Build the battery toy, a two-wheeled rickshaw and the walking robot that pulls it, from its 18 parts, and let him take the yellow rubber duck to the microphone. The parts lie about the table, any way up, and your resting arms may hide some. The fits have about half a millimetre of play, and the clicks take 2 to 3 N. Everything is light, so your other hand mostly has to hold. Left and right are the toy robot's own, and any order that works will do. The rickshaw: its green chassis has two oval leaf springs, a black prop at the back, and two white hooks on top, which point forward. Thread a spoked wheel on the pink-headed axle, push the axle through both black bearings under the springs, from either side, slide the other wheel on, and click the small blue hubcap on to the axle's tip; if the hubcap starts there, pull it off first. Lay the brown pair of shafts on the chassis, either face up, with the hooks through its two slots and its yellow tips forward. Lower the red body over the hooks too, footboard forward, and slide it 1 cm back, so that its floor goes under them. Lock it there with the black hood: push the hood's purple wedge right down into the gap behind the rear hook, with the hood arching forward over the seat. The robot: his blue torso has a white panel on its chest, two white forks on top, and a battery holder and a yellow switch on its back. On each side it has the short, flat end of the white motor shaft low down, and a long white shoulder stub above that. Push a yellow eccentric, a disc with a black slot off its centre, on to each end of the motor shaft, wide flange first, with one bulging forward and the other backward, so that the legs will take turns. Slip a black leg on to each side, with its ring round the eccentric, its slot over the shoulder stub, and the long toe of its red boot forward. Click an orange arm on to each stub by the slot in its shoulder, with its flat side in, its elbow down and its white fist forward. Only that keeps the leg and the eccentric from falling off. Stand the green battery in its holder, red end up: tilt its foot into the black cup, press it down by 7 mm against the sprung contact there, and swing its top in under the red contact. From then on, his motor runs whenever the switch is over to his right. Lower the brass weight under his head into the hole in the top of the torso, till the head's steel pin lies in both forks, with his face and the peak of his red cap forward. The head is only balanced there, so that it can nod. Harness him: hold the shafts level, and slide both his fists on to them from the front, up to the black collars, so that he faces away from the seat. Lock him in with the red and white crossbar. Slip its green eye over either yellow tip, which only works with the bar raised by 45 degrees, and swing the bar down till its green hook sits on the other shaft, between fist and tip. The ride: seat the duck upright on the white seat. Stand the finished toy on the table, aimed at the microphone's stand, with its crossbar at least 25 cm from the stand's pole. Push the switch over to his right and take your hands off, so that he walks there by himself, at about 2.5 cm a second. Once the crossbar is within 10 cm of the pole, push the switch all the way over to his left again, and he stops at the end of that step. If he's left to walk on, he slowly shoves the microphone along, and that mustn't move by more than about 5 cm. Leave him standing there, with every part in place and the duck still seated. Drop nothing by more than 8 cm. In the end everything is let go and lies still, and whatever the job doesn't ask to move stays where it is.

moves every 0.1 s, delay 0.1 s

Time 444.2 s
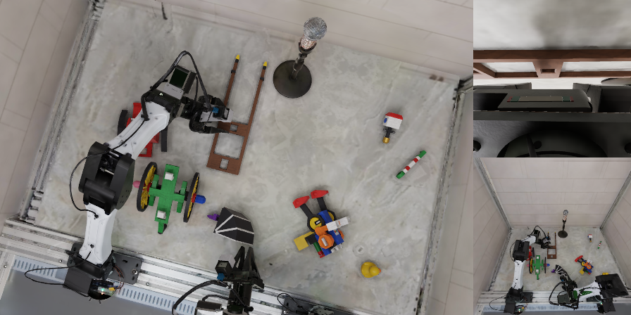C582 R504766225519535592413550499022 L494775314579558481527495596050

R503502500 L506507494495503497500
R503502500 L506507494495503497500
R503501500 L506507493495503497500
R503501500 L505508493494502497500
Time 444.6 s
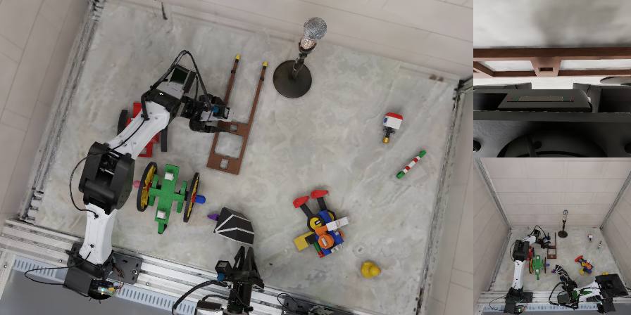C582 R504766225519535592413550499022 L494775314579558481527495596050

R503502500 L505509492494502497500
R503502500 L505509492494503497500
R503502500 L505509492495503497500
R503501500 L505509492495503497500
R503501500 L505509492495503497500
L505509492494503497500
L505509492494503497500
